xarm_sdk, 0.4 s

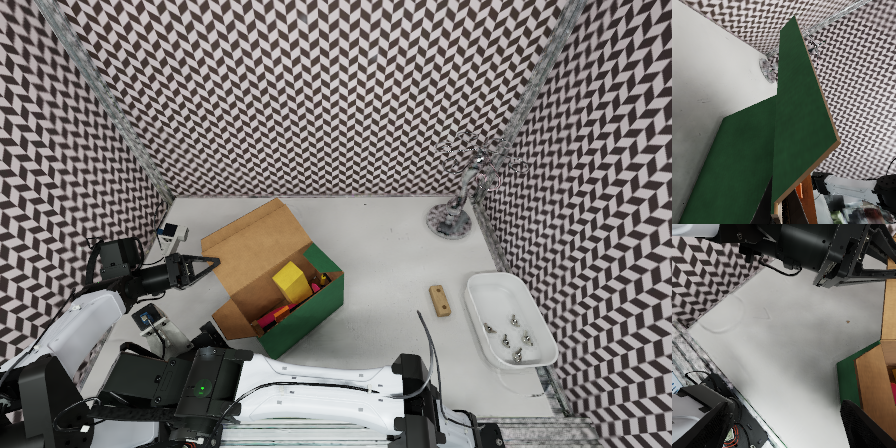R 120 224 245, 51 52 -69, 69 -72 -3, 81. L 321 230 216, 40 -91 -14, -36 -29 89, 4. Camera -42 -53 797, 64 0 -77, 0 -100 -1
right.set_servo_cartesian([120.4, 223.5, 245.5, -177.4, -46.4, 41.7])
right.set_gripper_position(755)
left.set_servo_cartesian([321.2, 230.2, 215.6, 99.0, -26.1, 19.8])
left.set_gripper_position(35)

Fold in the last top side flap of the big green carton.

right.set_servo_cartesian([144.6, 200.3, 209.7, -180.5, -44.2, 41.4])
right.set_gripper_position(765)
left.set_servo_cartesian([321.2, 230.2, 215.7, 99.0, -26.2, 19.9])
left.set_gripper_position(0)
